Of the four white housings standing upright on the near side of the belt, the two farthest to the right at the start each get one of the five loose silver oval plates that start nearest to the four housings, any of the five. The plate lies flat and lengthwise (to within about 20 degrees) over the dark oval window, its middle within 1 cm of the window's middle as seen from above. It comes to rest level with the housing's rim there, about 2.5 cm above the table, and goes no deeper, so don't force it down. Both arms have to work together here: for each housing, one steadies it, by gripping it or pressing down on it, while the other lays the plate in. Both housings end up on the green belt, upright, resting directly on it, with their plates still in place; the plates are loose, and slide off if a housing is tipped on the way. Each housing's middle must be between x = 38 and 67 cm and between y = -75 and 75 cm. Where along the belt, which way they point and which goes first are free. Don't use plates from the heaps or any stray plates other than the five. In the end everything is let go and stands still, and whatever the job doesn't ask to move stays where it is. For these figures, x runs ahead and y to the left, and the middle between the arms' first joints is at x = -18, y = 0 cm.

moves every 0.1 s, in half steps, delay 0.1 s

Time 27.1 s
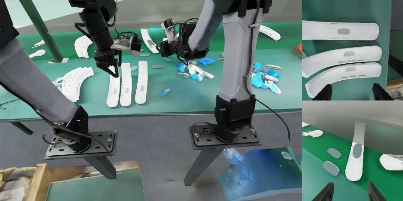C550 R511595424449532580584500554053 L469585360519598498495498400061

R529452449494530500500
R531464440490534497500
R534460426488538497500
R529464440492532498500
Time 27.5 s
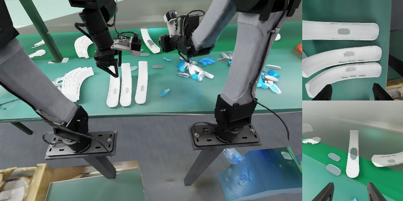C550 R513585417458531586590499544053 L469585360519598498495498400061

R530476436492530498500
R530498424488528497500
R525504403486528497500
R522498423490524497500
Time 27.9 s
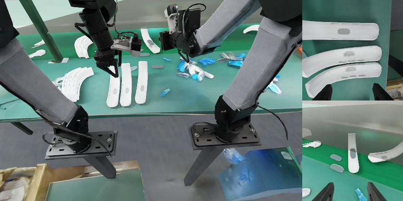C550 R513578408466531589593500536053 L469585360519598498495498400061

R522502425494522498505
R520518419492520496505
R515530401490518495500
R518520423492518496500
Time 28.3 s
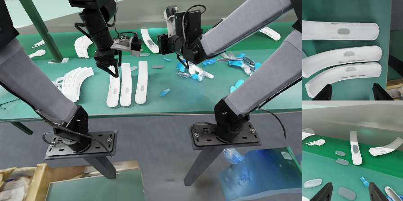C550 R512576396469531590595500532058 L469585360519598498495498400061

R522518427494518496500
R522522423494520496500
R517528405492518494500
R524526425494518494500
